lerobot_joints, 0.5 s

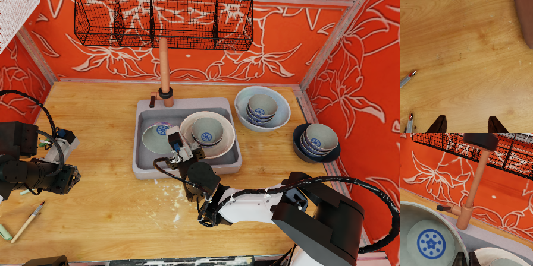R joints 55 105 43 65 39 -18, 348 16 195, 96 29 4, 27 -92 28, 5. L joints 5 63 52 -58 7 19, 239 306 145, 37 -9 -93, -25 -97 0, 39. Camera 0 0 717, 56 -7 -83, -3 -100 7
{"right_j1.pos": 55.4, "right_j2.pos": 104.7, "right_j3.pos": 42.8, "right_j4.pos": 64.9, "right_j5.pos": 38.9, "right_j6.pos": -18.3, "right_grip.pos": 6, "left_j1.pos": 4.9, "left_j2.pos": 63.0, "left_j3.pos": 52.1, "left_j4.pos": -58.2, "left_j5.pos": 6.8, "left_j6.pos": 18.6, "left_grip.pos": 42}

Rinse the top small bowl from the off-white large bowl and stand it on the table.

{"right_j1.pos": 66.2, "right_j2.pos": 97.3, "right_j3.pos": 55.8, "right_j4.pos": 7.1, "right_j5.pos": 51.7, "right_j6.pos": 23.4, "right_grip.pos": 0, "left_j1.pos": 4.9, "left_j2.pos": 63.0, "left_j3.pos": 52.1, "left_j4.pos": -58.2, "left_j5.pos": 6.8, "left_j6.pos": 18.6, "left_grip.pos": 41}
